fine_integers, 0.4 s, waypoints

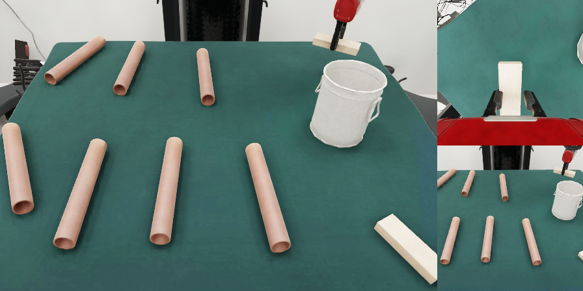R 398 257 86, -1 -1 -100, 88 -47 -1, 30. Camera 1063 0 404, -73 3 -68, 0 100 3
39836,25673,8571,-26939,-16143,229,2963

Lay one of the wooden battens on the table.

41031,24669,9278,-26917,-16287,76,1840
